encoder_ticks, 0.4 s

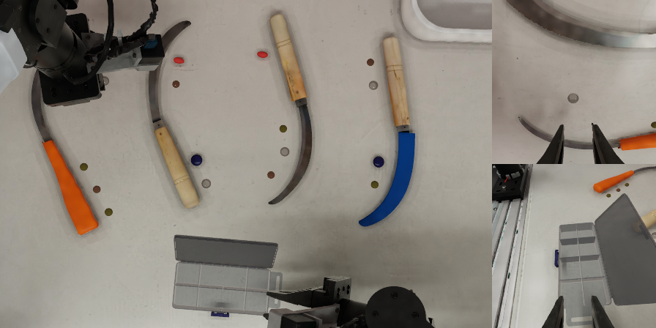R joints 42 67 9 19 -33 -24, 133 -60 60, 10 84 -53, 99 -13 -1, 25. L joints -14 133 113 -70 0 65, 436 194 48, -1 1 -100, -98 -19 1, 28. Camera 277 0 676, 7 -3 -100, 0 -100 4
2530,2812,2150,2268,1670,1773,25,1884,3563,3334,1252,2045,2782,28

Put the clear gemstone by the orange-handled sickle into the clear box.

2530,2812,2150,2268,1670,1773,24,1873,3593,3372,1244,2045,2731,28
